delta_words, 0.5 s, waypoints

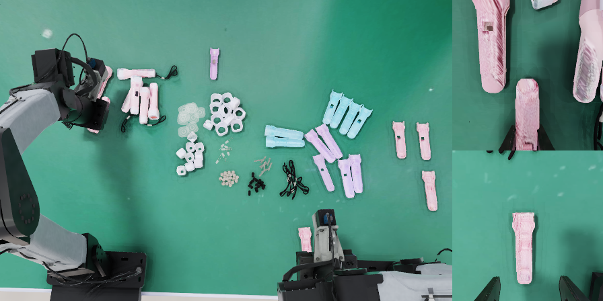R 174 762 13, -1 94 34, 100 0 5, 55. L -306 793 337, 5 95 30, 97 3 -26, 18. Camera 819, -1 95 30, 100 1 0

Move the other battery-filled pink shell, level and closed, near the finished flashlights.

R right 0 close 1 L right 13 down 2 near 2 cw 2 tipright 2 close 13
